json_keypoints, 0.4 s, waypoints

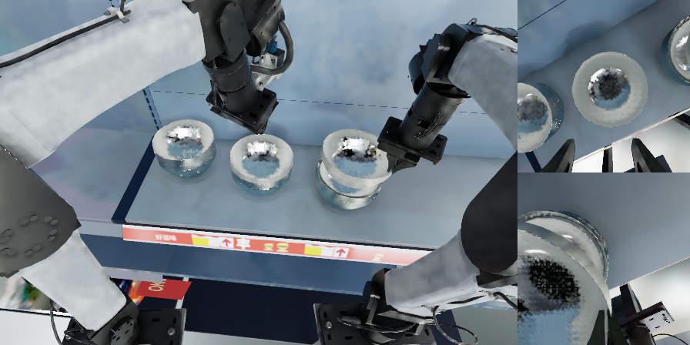R 250 -292 177, 4 -2 -100, -58 -81 -1, 4. L 313 -6 244, 36 -19 -91, -58 -81 -6, 53. Camera -79 -1 575, 63 -4 -78, -4 -100 2
{"right": {"points": [244.5, -289.3, 297.0, 256.7, -282.0, 177.3, 242.5, -301.8, 177.1]}, "left": {"points": [269.6, 16.1, 353.8, 291.8, -35.9, 241.9, 334.1, 23.3, 246.4]}}

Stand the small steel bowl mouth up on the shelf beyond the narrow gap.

{"right": {"points": [236.2, -397.4, 334.1, 250.5, -388.3, 214.9, 239.1, -404.7, 213.9]}, "left": {"points": [297.1, -101.6, 313.3, 309.8, -150.7, 198.7, 361.7, -101.5, 206.0]}}
